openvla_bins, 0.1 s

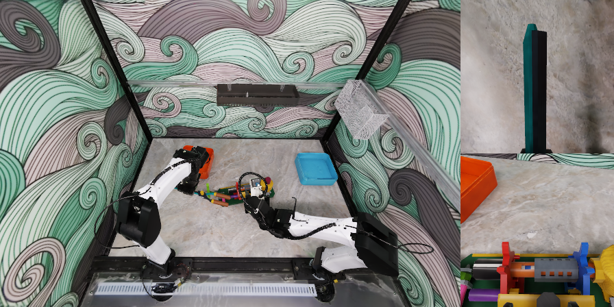R 91 169 822, -19 -39 90, 98 -16 14, 37. L -186 164 836, -23 57 79, 26 -74 62, 12. Camera 887, 1 -65 -76

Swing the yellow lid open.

128 129 125 128 128 128 102 128 128 128 128 128 128 0
